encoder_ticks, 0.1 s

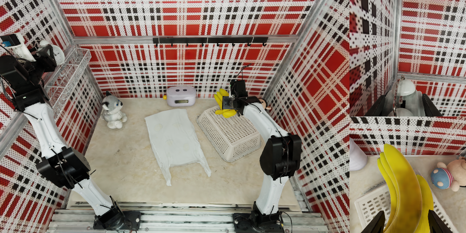R joints 10 113 101 -35 12 7, 539 -245 209, 70 -9 -71, -6 -100 7, 59. L joints 36 110 126 -4 32 -12, 488 553 554, 98 5 18, 4 -100 9, 52. Camera -104 40 893, 62 2 -78, 2 -100 -1
2158,3332,3202,1653,2183,2125,59,2459,3298,3487,2007,2417,1908,52

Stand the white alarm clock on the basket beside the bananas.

2157,3252,3195,1562,2184,2130,95,2466,3297,3489,2011,2417,1907,11
